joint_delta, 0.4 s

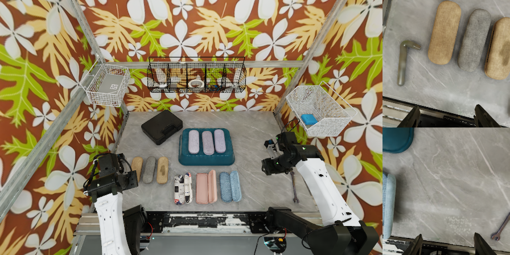R joints -1 64 62 -75 -2 -9, 204 -298 165, 22 4 -98, 16 -99 0, 58. L joints 22 41 51 -75 3 6, 146 354 170, 41 11 -91, 26 -96 0, 59. Camera -117 63 864, 64 1 -77, 0 -100 -1

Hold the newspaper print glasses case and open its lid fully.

done
